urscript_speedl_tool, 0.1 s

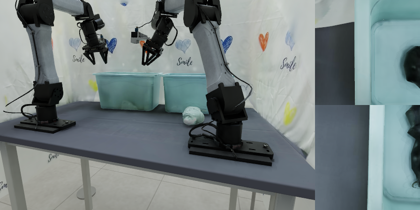R -50 -16 823, -49 87 9, 18 1 98, 67. L -303 -23 972, 14 92 38, 97 -6 -22, 66. Camera 214, 0 21 98, 100 0 0

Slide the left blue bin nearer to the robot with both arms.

speedl(in_tool([0.022, -0.011, 0.008, 0.00, 0.00, 0.00]), a=5) # right
rq_move(77) # right
speedl(in_tool([0.000, 0.000, 0.000, 0.00, 0.00, 0.00]), a=5) # left
rq_move(78) # left
